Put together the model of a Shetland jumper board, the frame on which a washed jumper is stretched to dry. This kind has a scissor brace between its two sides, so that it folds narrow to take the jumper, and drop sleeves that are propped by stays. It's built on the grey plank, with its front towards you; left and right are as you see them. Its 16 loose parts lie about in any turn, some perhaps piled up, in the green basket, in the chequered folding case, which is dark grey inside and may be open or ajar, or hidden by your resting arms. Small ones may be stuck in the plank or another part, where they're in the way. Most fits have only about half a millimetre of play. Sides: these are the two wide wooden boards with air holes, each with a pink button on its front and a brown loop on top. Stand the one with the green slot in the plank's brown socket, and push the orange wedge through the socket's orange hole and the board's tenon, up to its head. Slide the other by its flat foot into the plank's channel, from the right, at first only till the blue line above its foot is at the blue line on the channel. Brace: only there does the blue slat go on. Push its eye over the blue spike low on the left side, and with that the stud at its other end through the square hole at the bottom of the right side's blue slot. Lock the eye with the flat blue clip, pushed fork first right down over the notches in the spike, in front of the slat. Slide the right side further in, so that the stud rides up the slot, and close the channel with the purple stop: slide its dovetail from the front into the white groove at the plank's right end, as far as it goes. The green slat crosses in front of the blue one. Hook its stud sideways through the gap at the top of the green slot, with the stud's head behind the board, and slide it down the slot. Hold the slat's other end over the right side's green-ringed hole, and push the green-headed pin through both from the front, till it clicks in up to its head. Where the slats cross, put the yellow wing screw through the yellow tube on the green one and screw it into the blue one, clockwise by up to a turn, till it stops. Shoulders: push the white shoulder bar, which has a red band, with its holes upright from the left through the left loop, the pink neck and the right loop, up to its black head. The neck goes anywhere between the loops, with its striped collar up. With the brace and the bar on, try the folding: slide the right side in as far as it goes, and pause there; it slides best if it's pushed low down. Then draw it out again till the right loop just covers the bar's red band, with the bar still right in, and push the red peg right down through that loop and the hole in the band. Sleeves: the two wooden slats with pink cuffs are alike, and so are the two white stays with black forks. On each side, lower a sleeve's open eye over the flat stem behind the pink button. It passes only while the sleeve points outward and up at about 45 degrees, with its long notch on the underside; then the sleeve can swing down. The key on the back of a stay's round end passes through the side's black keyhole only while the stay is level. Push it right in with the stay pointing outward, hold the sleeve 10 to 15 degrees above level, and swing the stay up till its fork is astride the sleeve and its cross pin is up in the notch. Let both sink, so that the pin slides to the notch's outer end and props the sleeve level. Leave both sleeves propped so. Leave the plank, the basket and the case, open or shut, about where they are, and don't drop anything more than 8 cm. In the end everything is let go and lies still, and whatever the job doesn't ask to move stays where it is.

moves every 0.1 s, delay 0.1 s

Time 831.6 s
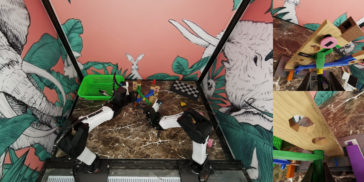C550 R526703382501545589582551473016 L500668383553540575576439479031

R501500502500500500511
R502499499
R502498498
R502498498
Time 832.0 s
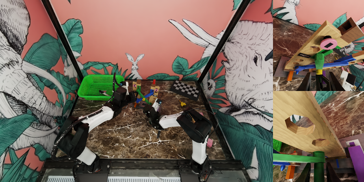C550 R526704383500545589581552474027 L500668383553540575576439479031

R500494488
R499490479
R502487472
R502483468
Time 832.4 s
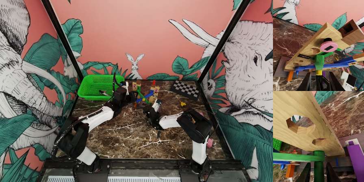C550 R526703381500545589582551474027 L500668383553540575576439479031

R506482469
R509484470499502499500
R518487475498501496540
R525488481497500493540
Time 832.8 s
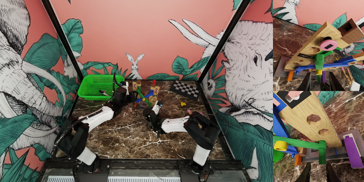C550 R525697373499544590582552475036 L500668383553540575576439479031

R535491490495497489522
R539494496494495486500
R545500502491492483500
R544505503489488481500
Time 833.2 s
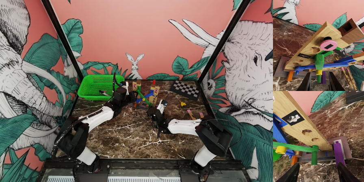C550 R535692372501546589585546475067 L500668383553540575576439479031

R531508500490488484500
R529510499488486484500
R530512499487484483500
R524511497488486486500
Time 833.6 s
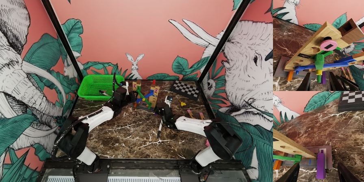C550 R549693376502555584594528479067 L500668383553540575576439479031

R528510499488486487500
R528512498486483487500
R520508497488485490500
R525505500488485491500
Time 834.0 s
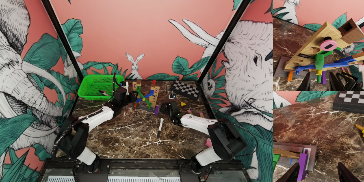C550 R559697377502563577598515484067 L500668383553540575576439479031

R523503501488483492500
R519502501489484494500
R526504502489484495500
R526508500488481495500
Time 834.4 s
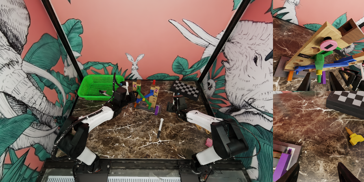C550 R570698380501571571600506492067 L500668383553540575576439479031

R526511500487480495500
R530513501489481496500
R527514501490480497500
R527513501491479499500
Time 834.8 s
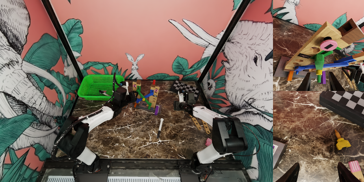C550 R585700383496578563600500506067 L500668383553540575576439479031

R527512503493480499500
R523510503496481500500
R517510502497482501500
R511510501498484502500
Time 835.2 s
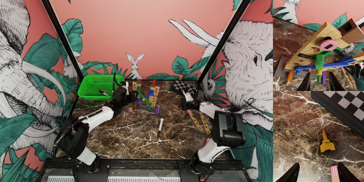C550 R596703385491580559599498517067 L500668383553540575576439479031

R506509502499487502500
R503508502499489503500
R501506502499491503500
R499504501499493503500
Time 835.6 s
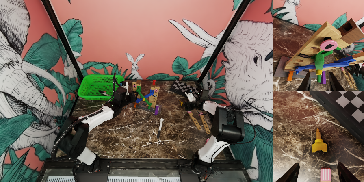C550 R602706387486580558596497527067 L500668383553540575576439479031

R497505500499494503500
R495507500499495504500
R495509501499496504500
R496508503499497504500
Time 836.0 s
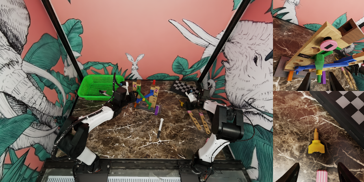C550 R603707388485581557595497530067 L500668383553540575576439479031

R495505504500497503500
R495501503501497503500
R494500502501498503500
R494500500500498504500
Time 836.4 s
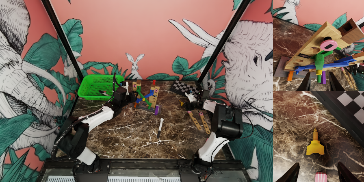C550 R604709388484581557595497531067 L500668383553540575576439479031

R494500499499498504500
R494501499499498504500
R494501499499498504500
R495502498499499503500
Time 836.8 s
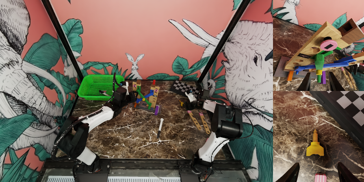C550 R603709389483580558595497532067 L500668383553540575576439479031

R496502497
R497501498
R498501498
R499501498
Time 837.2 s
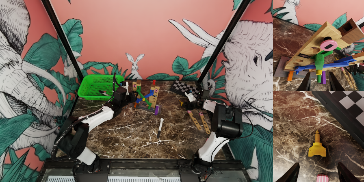C550 R602709389481580557594499533067 L500668383553540575576439479031

R499501498
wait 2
R497507504
R495513507
R495516510499500500500
R496512510
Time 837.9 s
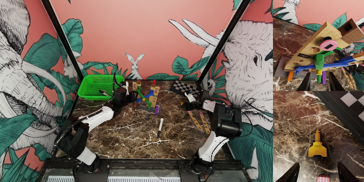C550 R602711389480581556595501532067 L500668383553540575576439479031

R496506512
R498501514503500498500
R498502515503501498500
R498504514502501498500
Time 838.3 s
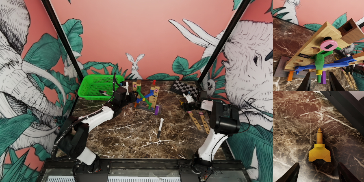C550 R601715390479581555594502533067 L500668383553540575576439479031

R499504512502501498500
R500503512502501498500
R500503512503501497500
R500502511503501497500
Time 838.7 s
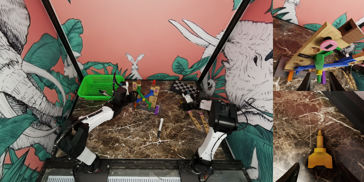C550 R600717392479581554595503533067 L500668383553540575576439479031

R500501509502501497500
R501499508502501498500
R501499507502501498500
R501498507502500498500
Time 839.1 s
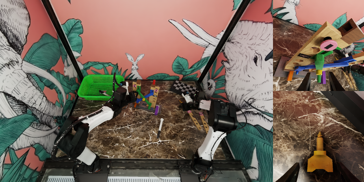C550 R600718392479581555595502532067 L500668383553540575576439479031

R501498507502500498500
R501499506
R501499504
hold
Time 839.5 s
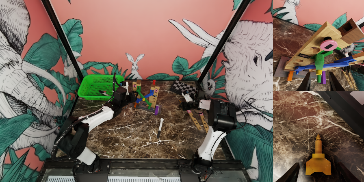C550 R600718394480581556595501532067 L500668383553540575576439479031

hold
hold
R500500500500500499460
R500500500500500500460
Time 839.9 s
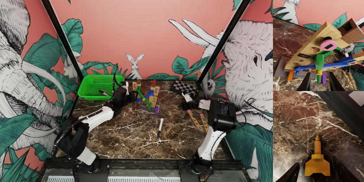C550 R600717394481580556595500532058 L500668383553540575576439479031

R500500499500500500460
R499500499500500500461
R499500499500500500461
R499500499500500500461
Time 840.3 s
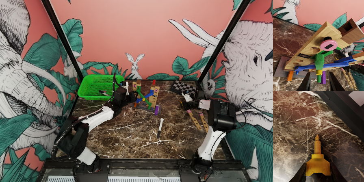C550 R600718394481581556595500532039 L500668383553540575576439479031

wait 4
R499491499 L493498493501502502500
R499483499 L486497487502504504500
R494475495499502500490 L479500484504509508500
R489468491499503500490 L477502483506514511500
R479464486500506499490 L480505484507518514500
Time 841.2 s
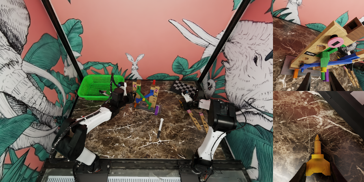C550 R599716393481582555595500532039 L495669381553541574578442476031

R473465481501508499490 L484510483507520516500
R477476479499508500490 L491510482505518513500
R477485475498510501490 L492510480504518512500
R478488474498513501490 L492508479504517512500
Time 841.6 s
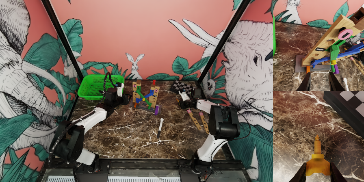C550 R590707389484581557596499529039 L489673380557545569581454463031

R473488470499514500490 L489509479505517512500
R480486480501511500490 L493507481504514509500
R482485482502512501490 L492508479503514509500
R482488480501514502490 L491509478503515509500
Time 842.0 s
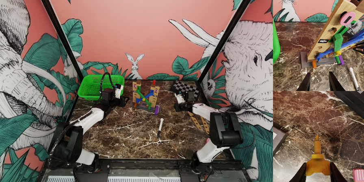C550 R579705382488582556598500522039 L484676377560548564580463453031

R476490475500516502490 L486511476503516510500
R479489481501513502490 L489508478502513508500
R480488483502514502490 L489509477502513507500
R481489482502515502490 L489510475502514507500
